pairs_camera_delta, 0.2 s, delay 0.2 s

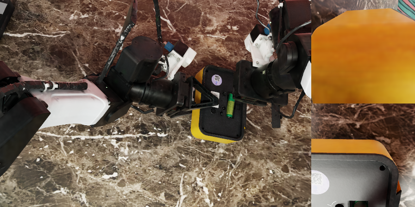R 161 -18 728, -34 21 92, 93 20 30, 0. L 103 1 743, 92 20 33, 38 -24 -89, 40. Camera 754, 0 -31 -95

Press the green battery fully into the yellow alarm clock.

R: position x=-6 y=+11 z=+17 rotation rx=-0.4 ry=-0.2 rz=-0.1 | L: position x=-1 y=+2 z=+3 rotation rx=-1.1 ry=-0.9 rz=-0.1 grip=-15
